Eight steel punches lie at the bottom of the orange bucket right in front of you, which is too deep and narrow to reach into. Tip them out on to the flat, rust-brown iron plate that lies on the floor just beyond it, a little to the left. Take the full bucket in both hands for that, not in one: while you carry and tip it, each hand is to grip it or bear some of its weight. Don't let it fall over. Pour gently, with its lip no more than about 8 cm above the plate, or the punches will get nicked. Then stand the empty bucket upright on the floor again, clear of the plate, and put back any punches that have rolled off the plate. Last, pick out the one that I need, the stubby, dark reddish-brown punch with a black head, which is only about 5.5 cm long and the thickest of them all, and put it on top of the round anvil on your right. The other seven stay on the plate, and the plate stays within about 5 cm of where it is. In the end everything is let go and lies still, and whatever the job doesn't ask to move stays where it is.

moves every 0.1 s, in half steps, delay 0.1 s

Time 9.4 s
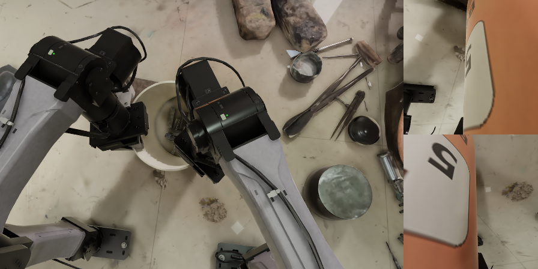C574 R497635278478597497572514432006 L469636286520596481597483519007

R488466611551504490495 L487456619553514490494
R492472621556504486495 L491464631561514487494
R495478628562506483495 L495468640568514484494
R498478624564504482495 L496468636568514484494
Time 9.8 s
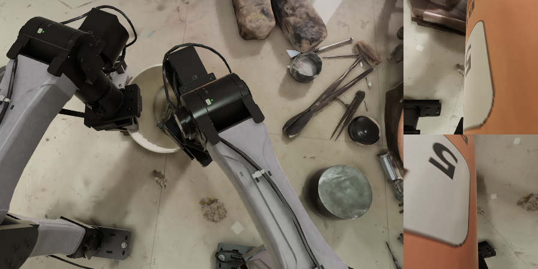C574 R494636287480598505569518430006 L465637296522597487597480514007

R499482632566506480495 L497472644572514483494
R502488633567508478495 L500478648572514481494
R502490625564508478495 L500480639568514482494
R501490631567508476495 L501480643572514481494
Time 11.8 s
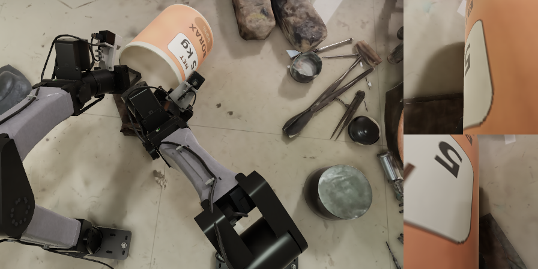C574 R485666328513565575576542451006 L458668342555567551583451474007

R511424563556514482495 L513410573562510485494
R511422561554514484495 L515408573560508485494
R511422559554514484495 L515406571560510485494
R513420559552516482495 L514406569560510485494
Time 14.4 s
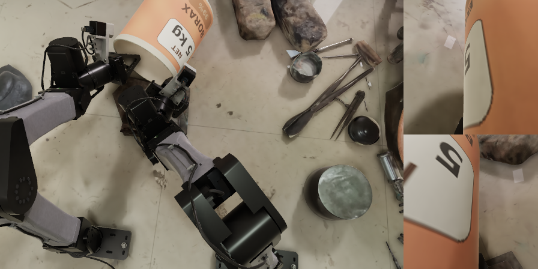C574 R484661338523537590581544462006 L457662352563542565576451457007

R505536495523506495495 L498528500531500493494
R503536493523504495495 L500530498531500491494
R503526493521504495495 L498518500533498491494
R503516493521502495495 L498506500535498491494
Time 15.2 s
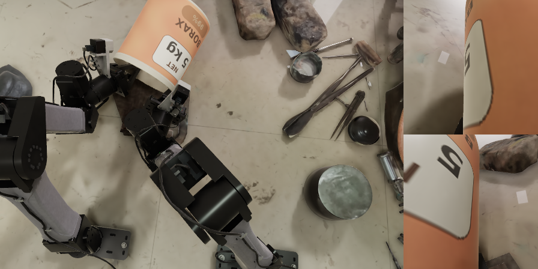C574 R484669336528518594584542467006 L457670351567526569571452449007

R499498496514496500495 L493488497528494496494
R497500494512496500495 L491490495526492496494
R495502495512494500495 L491492495526492496494
R495502497510494501495 L489492496526492496494
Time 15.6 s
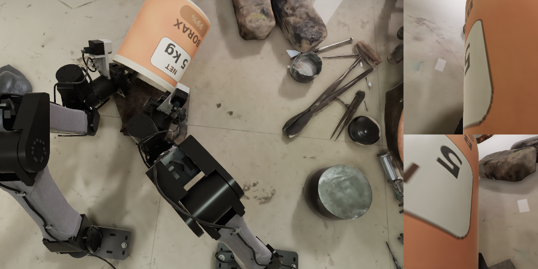C574 R484667336530510595585542469006 L458669351569519570569453445007

R495504497510492501496 L489494496526490496494
R493504497510492501496 L487494494526490496494
R492502497512490500496 L485492494526488496494
R492500497512490500496 L483490494526488496494
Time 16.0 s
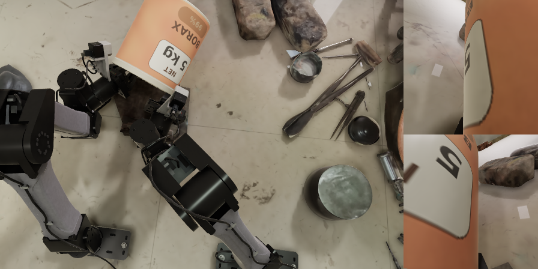C574 R484667335531505595586540469006 L458669351570513570566453442007

R490496501510488501496 L485484496526488496494
R490492503510488501496 L486482498524488496494
R489488508508488503496 L486476500524486498494
R489486510508486503496 L484474502522486499494
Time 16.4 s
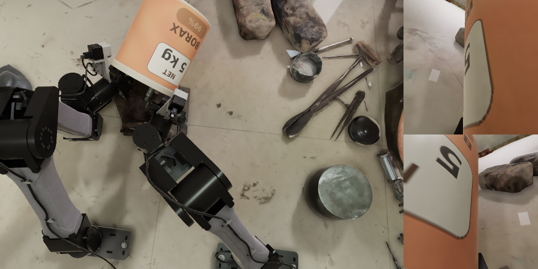C574 R485666335532500595587539470006 L459667350571508570564454439007

R490484512507486503496 L484474504520486499494
R490484514507486503496 L483472507520484499494
R490482516507486505496 L483472509520484499494
R490480516507486505496 L483468511520484499494
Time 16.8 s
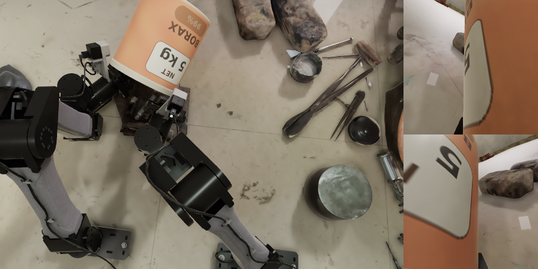C574 R485663335533497594588538471006 L459665350572504569563454438007

R490480518507486505496 L483466511520484501494
R493478519505486505496 L484466513520484501494
R493480519505484505496 L484468513518482501494
R493482519505484505496 L484470513518482501494
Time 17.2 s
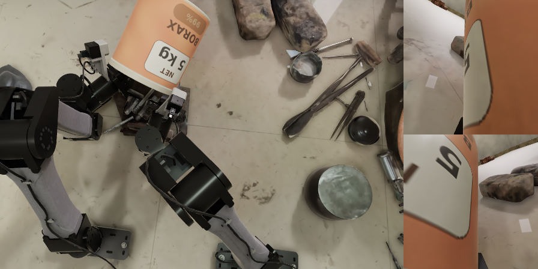C574 R485661335533495594588538471006 L459663351572502569563455437007

R491484520503484506496 L481472511516482502494
R491486520503484506496 L481476511516482502494
R491488520503484506496 L481476511516482502494
R491488520503484506496 L481478511516482502494
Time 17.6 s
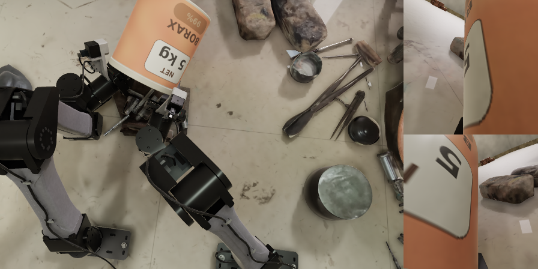C574 R485661335533494594588538471006 L459662351572502569562455436007

R491488520503484506496 L481478511516482502494
R490490518501486506496 L481478511514482502494
R490492514501488506496 L483480509514484502494
R489494508501490504496 L483484507512488502494
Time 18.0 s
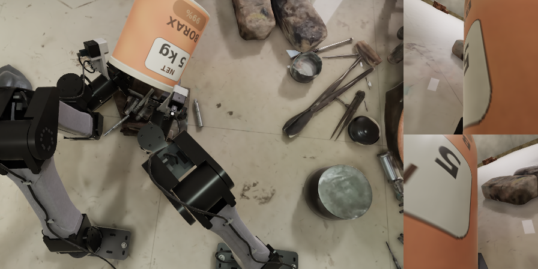C574 R486660336531493595588539474006 L459661352570501571564456437007

R488500504501492504496 L486488502510490501494
R490500499500494502496 L490488501510494501494
R492500497 L494488501510496502494
R493498495 L496486501510498502494
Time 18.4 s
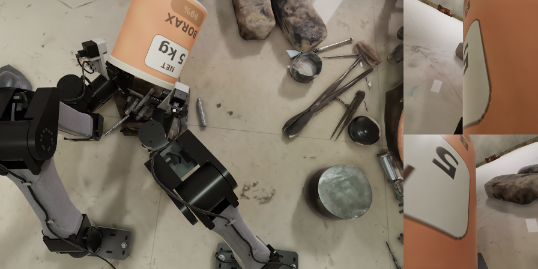C574 R485660338529494596589540476005 L458661352568500573566456439007

R493498495 L498486498510498502494
R493498495 L498486498510498502494
R493498495 L498486500510500502494
R493498495 L500486500510500502494
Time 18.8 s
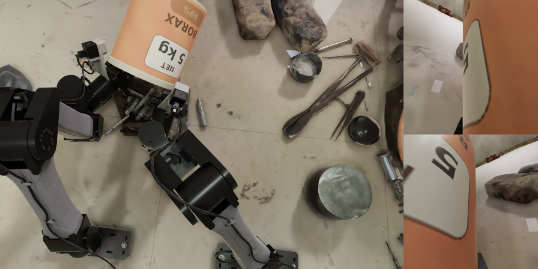C574 R485660338528494596588540476005 L458661352567500574567457439007

R495498495 L500486500510500501494
R495498497 L500486500510500501494
L500486500510500501494
L500486500510500501494
L500486500510500501494
L500486500510500501494
L500486500510500501494
L500486500510500501494
L500486500510500501494
R503496504 L503482504508500503494
R505492507498500502496 L505478509507500503494
R511484517493500505496 L511470519503500506494
R512476525489498508496 L516462528497500508494
R514470528482498513496 L515458536486498514494
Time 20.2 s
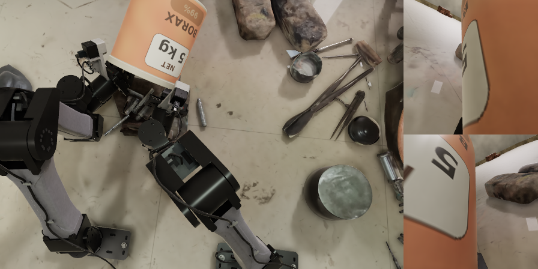C574 R485658338528496596588540476005 L458660352568499574566458438008

R516476528472500516496 L518464538472498518494
R507494519461500520496 L508484529459496524493
R498510510453498525496 L499500518450496530493
R486520502448496528496 L491512507442494535493
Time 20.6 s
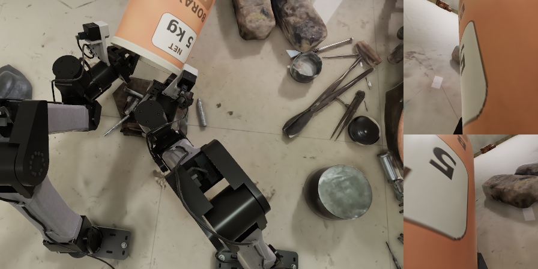C574 R489650341529507595585544471005 L462651355569508572567457440008

R485526496444496531496 L486516498439494537493
R487526482440494529496 L487518482437492538493
R487524468438492529496 L485518468435492536493
R490518447436490530496 L488514445433488536493
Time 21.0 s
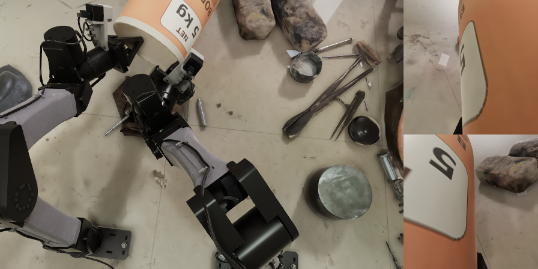C574 R490647342527529592578548461005 L463648356567531567573455448008

R490508433436488530496 L487506429431488537493
R490502421434486530496 L485500415431486537493
R489496413433486528496 L484494405431484537493
R488494403431484528496 L482494393428482535493
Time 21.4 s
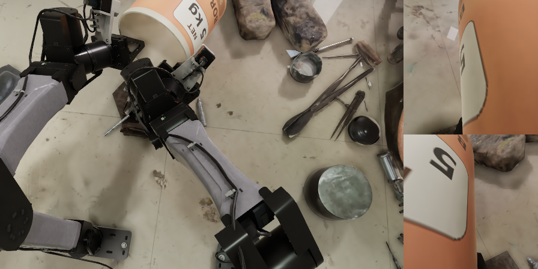C574 R492644336521553583572549451005 L464644350560554559580455459008

R488492393431482528496 L480494382428482535493
R489492384435482526496 L479494374430480533493
R492490378437480524496 L480492367434480532493
R491490386444480518496 L479494374439478527493
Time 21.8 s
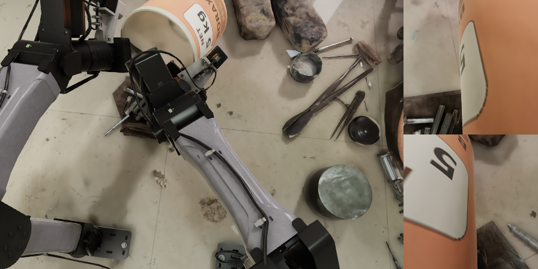C574 R493640326510572569568546442005 L465640339550574546587459472008

R491486386446480518496 L479492372443478525493
R491484382448478518496 L478490368443478525493
R492480378448478518496 L480486363443476525493
R494476376448478518496 L481480359445476524493
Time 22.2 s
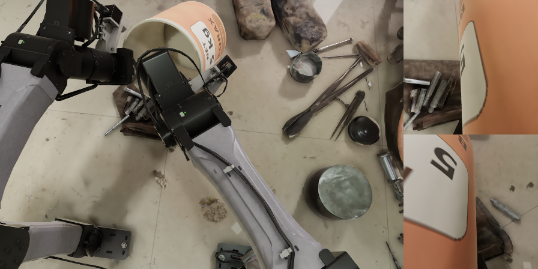C574 R494638314501583555566541437005 L466637326542585533591462482008

R491474374448476516496 L479478356445474524493
R489474372448476518496 L476478352443474525493
R487482397456478515496 L474486379453478521493
R486486393458478514496 L474488377453478521493
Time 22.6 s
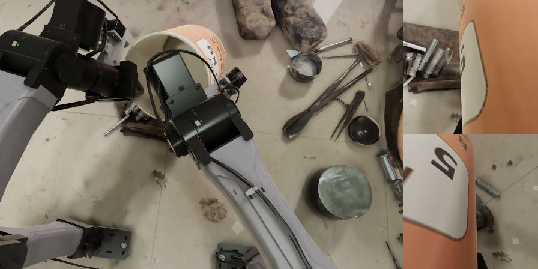C574 R496634302494591542566535434005 L468633313536591521593465491008

R487486387458476514496 L474490368453476521493
R489482374456476517496 L476484354451474523493
R488484395462478514496 L475484374459476520493
R486490393464476513496 L473492373459476520493
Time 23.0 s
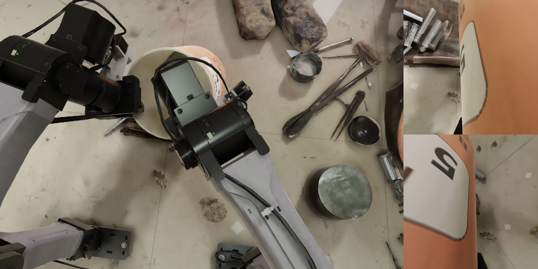C574 R498632292490594531567530432005 L469632302532594512595468498008

R484498389464474513496 L470498367459474522493
R487502374462472514496 L472502351457474523493
R484506389464474513496 L468506367459474522493
R481512388462474514496 L466512366459474522493
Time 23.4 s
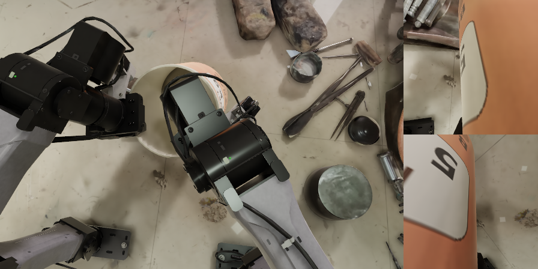C574 R500630282487596526569527433005 L471630291530595507595470503008

R481516386462474514496 L465516362459474520493
R483518371462472514496 L467518345457472523493
R480512390466474513496 L464512366461474522494
R480510390466474513496 L464510366461474522494
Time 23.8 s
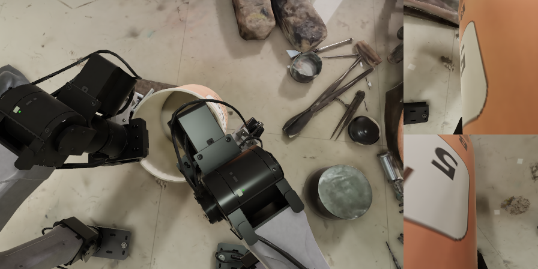C574 R502631271484597519571525434005 L473631279528596503595471509008

R479514388463474512496 L464514364461474522494
R482518375459472512496 L466516351459472522494
R478514394463476512496 L463512372461474522494
R477516396459476512496 L459514377459474522494
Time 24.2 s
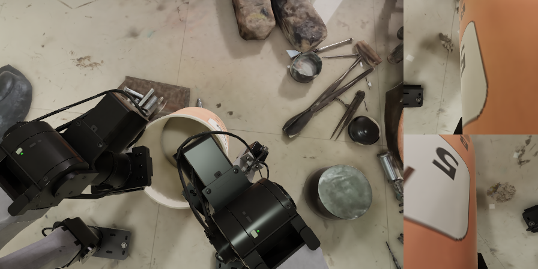C574 R504632259483598513574522436005 L475633267527596498595473514008

R476520394457476512496 L459518373457476523494
R476520392455476513496 L459518371455476523494
R473524389449478514496 L457522371449478524494
R470530391444480514496 L455526373443480527494
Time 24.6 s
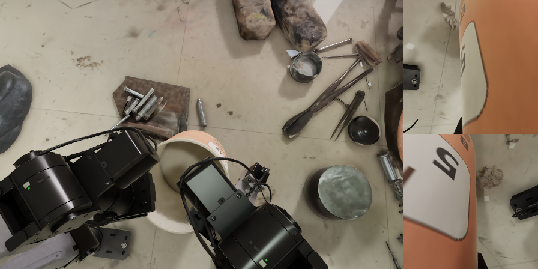C574 R505635249481598505576518437005 L475635255526596491595476520008

R467534398438480515496 L452532380437482527494
R468534406438482515496 L451532390437484527494
R469528426442484517496 L453526412443486525494
R471524442448484516496 L455520430449486524494
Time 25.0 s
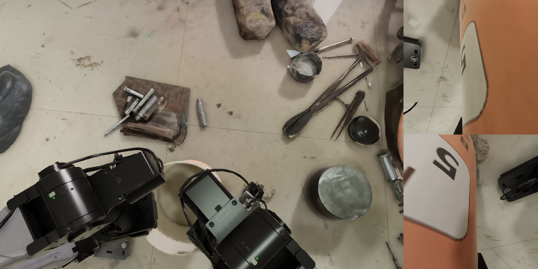C574 R504641238477596486576509436005 L474642244522594473596484525008

R473518470456484515496 L459514458457488523494
R476514489462486514496 L462508475463490524494
R476506491470486513496 L464502477469490523494
R476502491472486514496 L464496477473490520494
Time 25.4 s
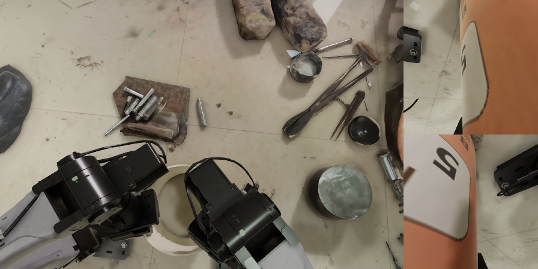C574 R504646238476594476576503436005 L474646244521591463596489527007

R476498491476486514496 L464492477475490520494
R477498495476486514496 L465492481475492520494
R477500497477488511496 L465492483477492522494
R479500497477488511496 L465494483479492521494
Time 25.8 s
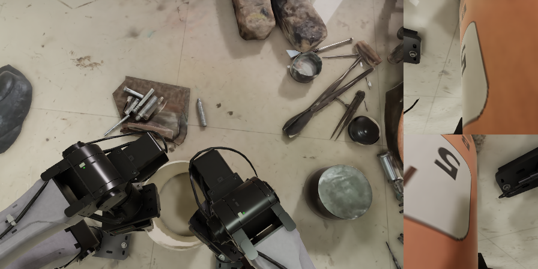C574 R504646240475593473577502436005 L474647245521589460596490528007

R480502499479486511496 L466494487481492521494
R480502503481486511496 L466496491483490521494
R480502501483488511496 L466496487483490521494
R479502497483488509496 L467496485485490520494
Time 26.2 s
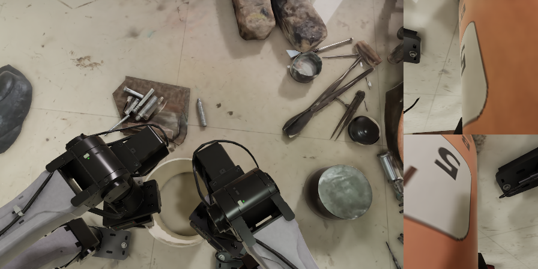C574 R504646241475592471577501436005 L474647246521588458596490528008

R481502495483488509496 L467496483485492520494
R481502495483488509496 L467496481485492520494
R481502495483488509496 L467496481485492520494
R481502493483488509496 L467496481485492520494
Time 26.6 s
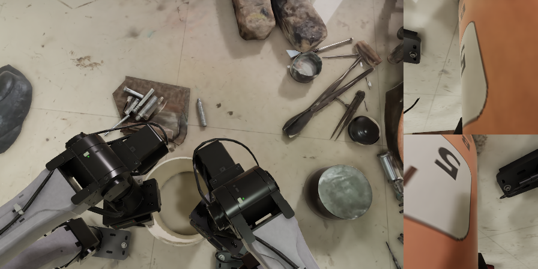C574 R504646241474592471577501436005 L474646247521588458595490528008

R481502493483488509496 L467496481485492520494
R481502493483488509496 L467496481485492520494
R481502493483488509496 L467496481485492520494
R481502493483488509540 L467496481485492520540
R481502493483488509540 L467496481485492520540
R485504492482494505528 L459494472480486527526
R496504488481502495500 L442488448469480539500
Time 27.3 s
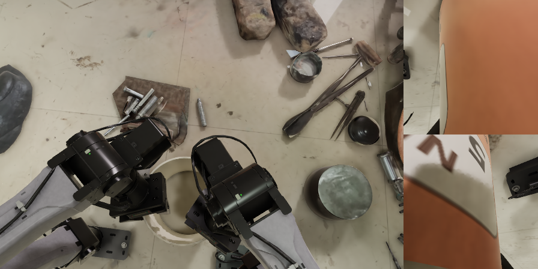C574 R501646242471591469581506442044 L478648252527590464596480522046

R500500488485504494500 L439488444467480539500
R502498488487506496500 L441488444467480537500
R502494488491506495500 L443486446467480535500
R504494487493504497500 L445486445469482535500
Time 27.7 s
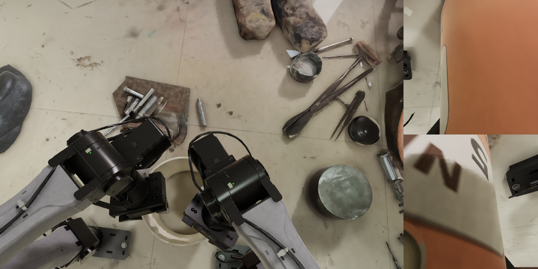C574 R501647242471589465581504442046 L477648252525590464596482523046

R507492493499504496500 L448482447472486530500
R510490499506504497500 L450478451478490526500
R513480504518506499500 L455468458487492520500
R518470510531506502500 L461458465496494513500
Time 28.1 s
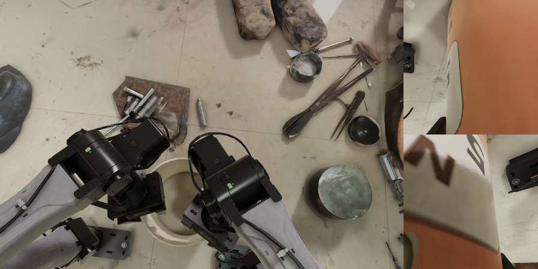C574 R500646241470588464581503442046 L476648251524590463595487529046

R523458517543506504500 L459446472505496509500
R530452522551508503500 L458438474513496506500
R534450527554508498500 L458436478517496506500
R539450533556510496500 L461436480521496505500
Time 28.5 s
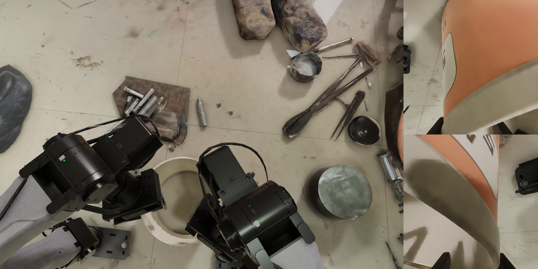C574 R501639242462591481579521443046 L477640253530592474593478531046

R533454544553504492500 L454444489523498507500
R526462551549500491500 L445452496525498508500
R509474563544488483500 L428468505526502514500
R497484573539476480500 L412482509527506518500
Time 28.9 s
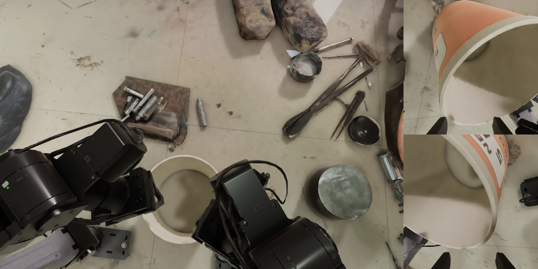C574 R503631245461592499579533448046 L477630256537592491590466527046

R484490585539466478492 L399494515530512522493
R476500597537462476493 L393498518530518526493
R469500602539456476493 L395502516528524528493
R467496602543454477500 L397504513525526533500
